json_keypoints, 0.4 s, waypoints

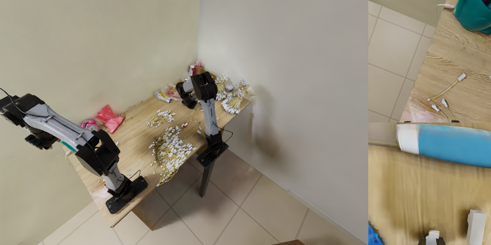R 393 -343 14, 12 -45 -88, -96 -27 1, 10. L 214 424 296, 27 22 -94, 63 -78 0, 34. Camera -354 126 829, 59 -31 -75, -47 -88 0
{"right": {"points": [378.7, -288.8, 120.3, 407.1, -339.1, 14.1, 378.7, -347.1, 14.4]}, "left": {"points": [180.8, 397.3, 408.0, 230.5, 403.2, 295.7, 196.8, 444.8, 295.7]}}

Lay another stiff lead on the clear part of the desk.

{"right": {"points": [369.2, -265.3, 200.9, 402.4, -313.9, 95.8, 383.7, -320.9, 95.1]}, "left": {"points": [181.9, 397.0, 408.2, 231.2, 402.8, 295.8, 197.9, 444.1, 295.8]}}
